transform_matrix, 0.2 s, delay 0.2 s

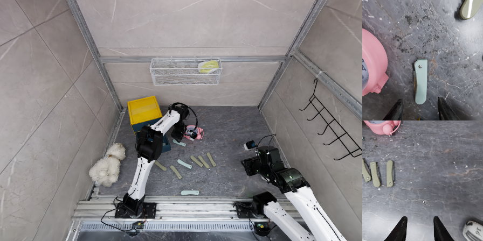R 189 -252 168, 62 17 -77, 26 -97 0, 34. L 400 84 65, -5 -6 -100, -92 40 2, 42. Camera -135 70 875, 65 1 -76, 0 -100 -1
right matrix: 0.743 0.262 0.616 0.189 0.204 -0.965 0.165 -0.252 0.637 0.002 -0.771 0.168; gripper: 0.034
left matrix: -0.400 -0.915 -0.049 0.400 -0.913 0.403 -0.058 0.084 0.073 0.022 -0.997 0.065; gripper: 0.042

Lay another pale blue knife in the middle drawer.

right matrix: 0.743 0.263 0.616 0.189 0.204 -0.965 0.166 -0.252 0.638 0.002 -0.770 0.168; gripper: 0.033
left matrix: -0.417 -0.909 -0.023 0.405 -0.905 0.418 -0.079 0.080 0.082 -0.013 -0.997 0.033
